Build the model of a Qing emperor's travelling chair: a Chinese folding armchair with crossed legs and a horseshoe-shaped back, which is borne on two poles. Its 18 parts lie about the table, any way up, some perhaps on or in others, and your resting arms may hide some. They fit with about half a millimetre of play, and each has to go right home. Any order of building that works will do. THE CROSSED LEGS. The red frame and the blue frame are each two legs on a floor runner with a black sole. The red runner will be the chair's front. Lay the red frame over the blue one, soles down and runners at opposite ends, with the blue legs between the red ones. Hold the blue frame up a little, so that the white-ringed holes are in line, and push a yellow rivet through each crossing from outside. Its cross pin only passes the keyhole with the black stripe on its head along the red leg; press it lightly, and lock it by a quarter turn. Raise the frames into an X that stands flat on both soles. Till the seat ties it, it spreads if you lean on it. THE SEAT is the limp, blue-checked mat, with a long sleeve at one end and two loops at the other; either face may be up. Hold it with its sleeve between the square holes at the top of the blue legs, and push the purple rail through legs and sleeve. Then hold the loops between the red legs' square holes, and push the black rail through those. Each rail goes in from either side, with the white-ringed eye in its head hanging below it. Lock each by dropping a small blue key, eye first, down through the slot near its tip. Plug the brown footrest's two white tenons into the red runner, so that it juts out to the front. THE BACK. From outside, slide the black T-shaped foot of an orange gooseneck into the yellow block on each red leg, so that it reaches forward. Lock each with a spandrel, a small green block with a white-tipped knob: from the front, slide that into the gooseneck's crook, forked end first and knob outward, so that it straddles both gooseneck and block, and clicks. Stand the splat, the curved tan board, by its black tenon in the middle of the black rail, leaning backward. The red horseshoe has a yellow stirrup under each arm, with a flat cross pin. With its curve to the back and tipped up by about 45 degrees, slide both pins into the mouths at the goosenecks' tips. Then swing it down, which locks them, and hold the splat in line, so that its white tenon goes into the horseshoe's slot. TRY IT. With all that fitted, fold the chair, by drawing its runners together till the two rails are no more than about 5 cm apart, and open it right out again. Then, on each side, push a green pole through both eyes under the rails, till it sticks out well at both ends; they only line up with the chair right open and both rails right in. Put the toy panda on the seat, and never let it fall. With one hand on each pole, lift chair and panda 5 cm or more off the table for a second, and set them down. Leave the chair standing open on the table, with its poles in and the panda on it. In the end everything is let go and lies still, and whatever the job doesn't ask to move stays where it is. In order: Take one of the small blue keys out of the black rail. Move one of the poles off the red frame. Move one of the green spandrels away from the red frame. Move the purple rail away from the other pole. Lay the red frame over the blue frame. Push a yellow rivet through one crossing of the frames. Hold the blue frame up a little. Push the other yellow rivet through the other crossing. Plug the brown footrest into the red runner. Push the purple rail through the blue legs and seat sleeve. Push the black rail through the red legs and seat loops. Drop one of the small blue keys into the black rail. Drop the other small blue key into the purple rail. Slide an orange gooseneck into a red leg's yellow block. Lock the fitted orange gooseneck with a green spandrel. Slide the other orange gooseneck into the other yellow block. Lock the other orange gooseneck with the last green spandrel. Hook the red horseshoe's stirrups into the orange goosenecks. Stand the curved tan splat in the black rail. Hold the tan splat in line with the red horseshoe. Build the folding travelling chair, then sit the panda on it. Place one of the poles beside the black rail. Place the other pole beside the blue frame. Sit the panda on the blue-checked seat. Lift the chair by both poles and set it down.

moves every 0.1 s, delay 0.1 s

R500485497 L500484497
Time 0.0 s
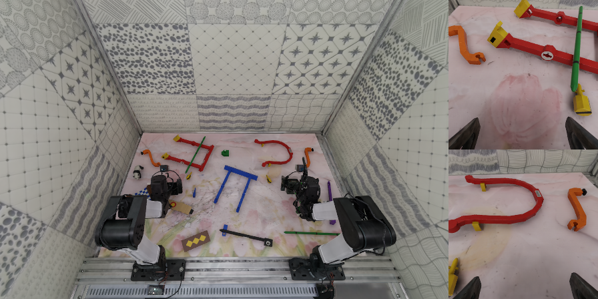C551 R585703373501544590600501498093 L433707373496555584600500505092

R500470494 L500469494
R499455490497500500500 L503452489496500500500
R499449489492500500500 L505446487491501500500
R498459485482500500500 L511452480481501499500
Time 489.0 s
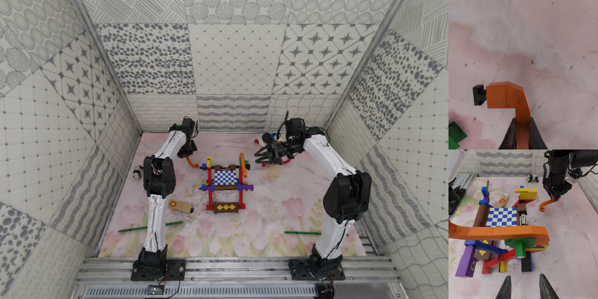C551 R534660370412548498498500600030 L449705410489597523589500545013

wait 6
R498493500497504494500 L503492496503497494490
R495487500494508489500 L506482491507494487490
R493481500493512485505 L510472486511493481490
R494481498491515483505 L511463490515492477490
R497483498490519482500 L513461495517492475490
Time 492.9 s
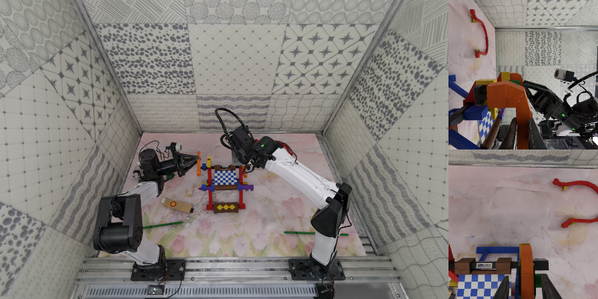C551 R519657370495578562600502505034 L473658370594501534501400500013

R502500504503502499500 L513509495500505500490
R502498503 L510509496500504500490
R501498501 L507509498500503500490
L504509498
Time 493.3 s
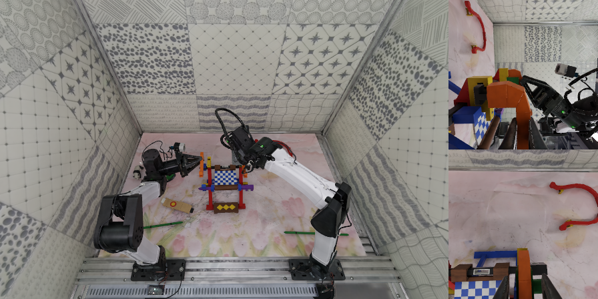C551 R520657372497576565600501503034 L476657368595500531501400500013

L504509499
L503509499
L503509499
L503508498
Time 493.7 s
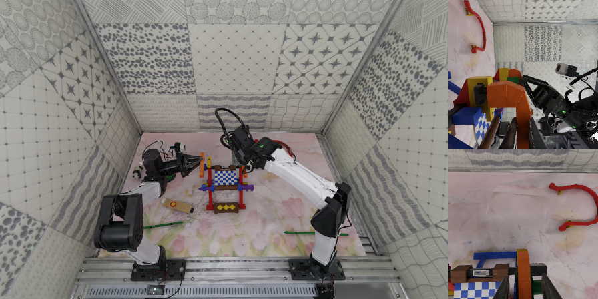C551 R520657372498576565600501503034 L476658369595500530501400499013

L502505498
L501501498
hold
hold
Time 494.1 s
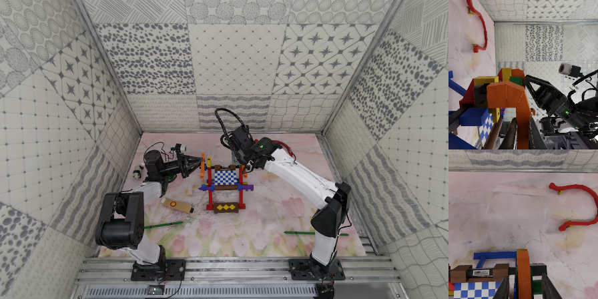C551 R520657372498576565600501503034 L477660369595501530501400500013

hold
hold
hold
hold
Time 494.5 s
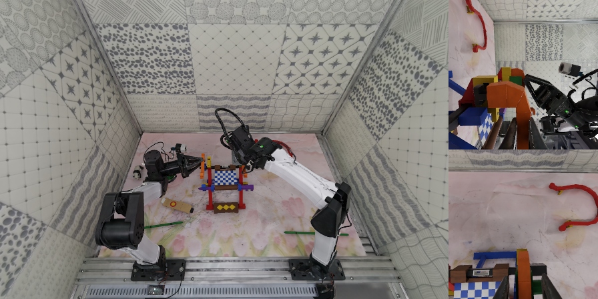C551 R520657372498576565600501503034 L477659368596500529501400500013

R500505504
R500509508
R500512511
R499511513
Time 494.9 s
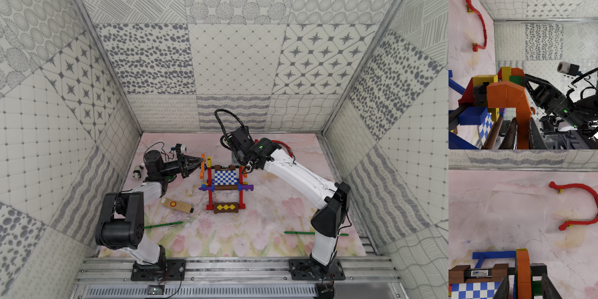C551 R520658372498576565600500503034 L477660368596500529501400500013

R498509511
R499509512500499501495
R499511512
R499513512
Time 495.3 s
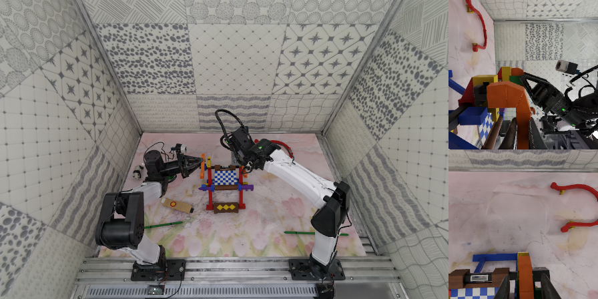C551 R520660373497576565600501503032 L477660368596500529501400500013

R498513512
R498513512
R498511510
R499509508
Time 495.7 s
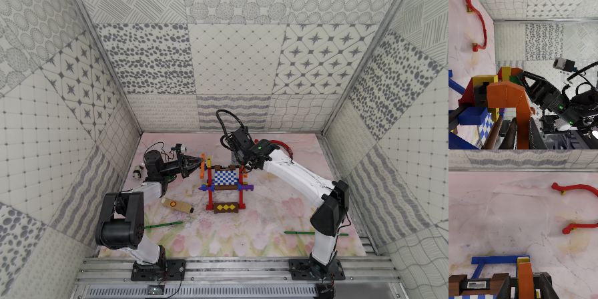C551 R519662375497576565600502503030 L477660368596500529501400500013

R499508507
R499507506
R499507506
R500507506
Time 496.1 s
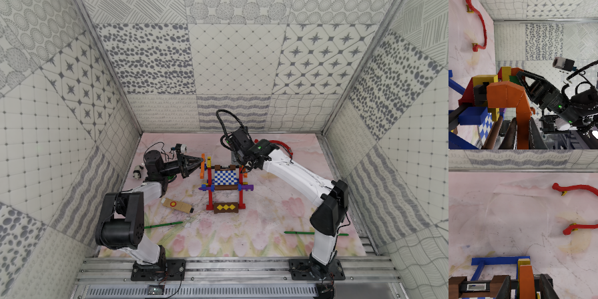C551 R519662375497575565600502503030 L477660368596500529501400500013

R500506505
R500503503
hold
hold
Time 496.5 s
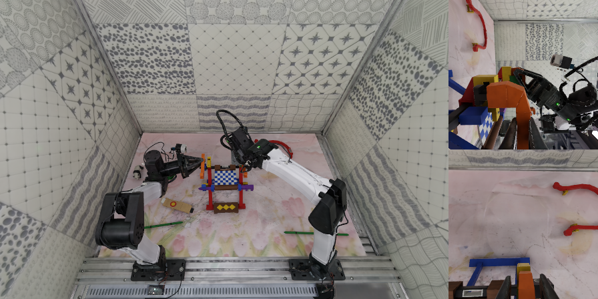C551 R519664377497576565600501504030 L477660368596501529501400500013

R500500500500500500470
R500500500500501500470
R500500500500501500483
R500500500500501499483
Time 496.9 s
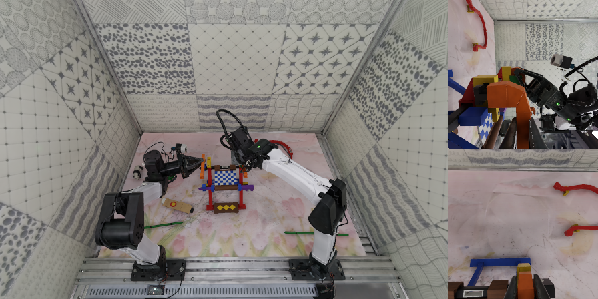C551 R519664377496576565600502504018 L477660368596501529501400500013

R500500500500500499483
hold
hold
hold
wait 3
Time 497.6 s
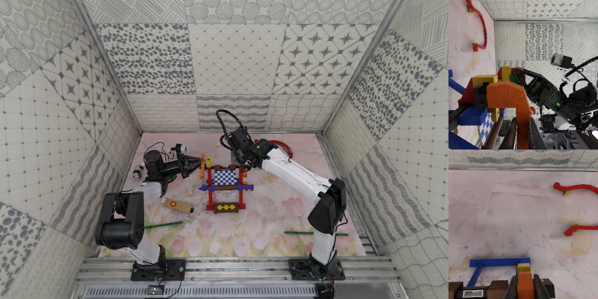C551 R519664377497576565600501504018 L477660368596501529501400500013

hold
L503500500
L506500499499500499490
L505500499
L504499499
L502497501
L502497502
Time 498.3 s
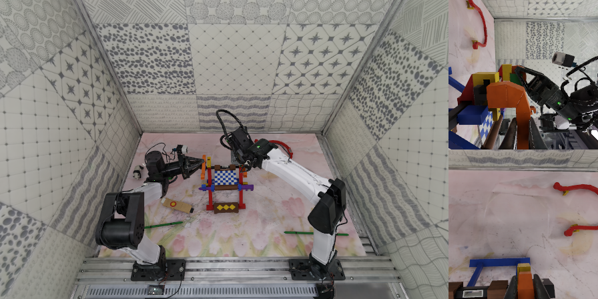C551 R519664377497576565600501504018 L478660367596501528500400501013

L501497502
L502497502
L501498501
L501498501
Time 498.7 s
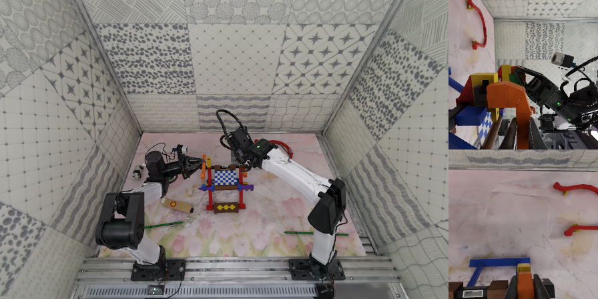C551 R519664377497576565600501504018 L478660367596500528500400501013

hold
hold
hold
hold
